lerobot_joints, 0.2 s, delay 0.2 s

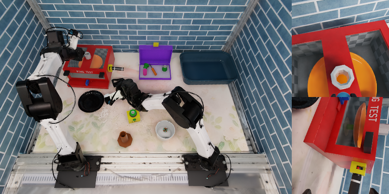R joints 51 128 78 31 7 -88, 407 154 91, 69 64 -34, 25 23 94, 59. L joints 11 115 100 -27 19 16, 558 345 192, 74 -21 -64, -27 -96 0, 15. Camera -118 -8 833, 51 -1 -86, -1 -100 1
{"right_j1.pos": 51.0, "right_j2.pos": 128.3, "right_j3.pos": 78.3, "right_j4.pos": 30.7, "right_j5.pos": 6.9, "right_j6.pos": -87.8, "right_grip.pos": 63, "left_j1.pos": 10.5, "left_j2.pos": 115.2, "left_j3.pos": 100.4, "left_j4.pos": -27.3, "left_j5.pos": 19.2, "left_j6.pos": 16.1, "left_grip.pos": 16}

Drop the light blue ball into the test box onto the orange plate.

{"right_j1.pos": 58.7, "right_j2.pos": 127.9, "right_j3.pos": 88.2, "right_j4.pos": 10.8, "right_j5.pos": 14.8, "right_j6.pos": -79.3, "right_grip.pos": 23, "left_j1.pos": 9.1, "left_j2.pos": 121.3, "left_j3.pos": 103.4, "left_j4.pos": -23.9, "left_j5.pos": 18.2, "left_j6.pos": 15.0, "left_grip.pos": 10}
